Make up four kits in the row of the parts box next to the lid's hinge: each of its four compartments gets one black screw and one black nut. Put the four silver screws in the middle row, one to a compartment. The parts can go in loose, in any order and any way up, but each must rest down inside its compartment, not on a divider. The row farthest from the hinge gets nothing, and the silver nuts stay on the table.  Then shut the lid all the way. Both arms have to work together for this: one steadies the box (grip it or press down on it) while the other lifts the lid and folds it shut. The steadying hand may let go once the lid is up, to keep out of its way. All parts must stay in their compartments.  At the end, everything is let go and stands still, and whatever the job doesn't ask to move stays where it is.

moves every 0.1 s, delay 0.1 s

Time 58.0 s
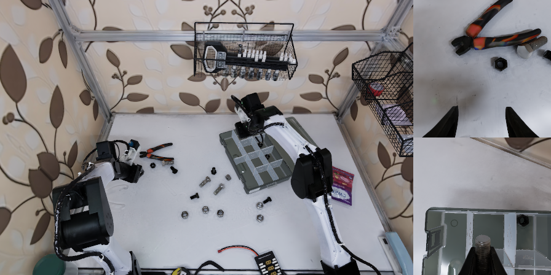C551 R538701421484589543594500535015 L429708379519583552592503462054

R503490516506502502490
R503489513505501502490
R503488513506501503490
R503488513506501503490
R503488513506502502490
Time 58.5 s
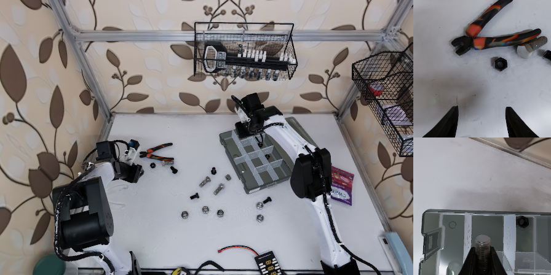C551 R538701422484588544594500535015 L429708379519583552592503462054

R503490511505501502490
R501491508504501501490
R499492506503500501490
R498493504
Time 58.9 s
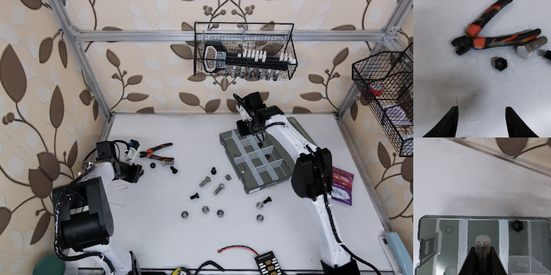C551 R539700424484587546594500534015 L429708379519583552592503462054

R498495503
hold
R500503499
R500505498
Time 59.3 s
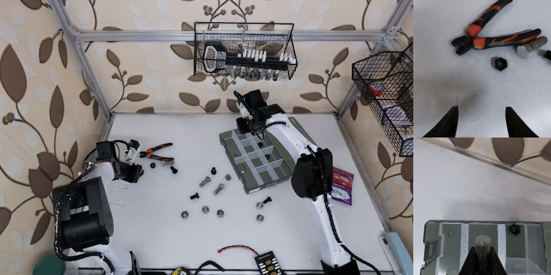C551 R538697425483585549594500534015 L429708379519583552592503462054

R500506498
R500506498
R500505498
R500503498
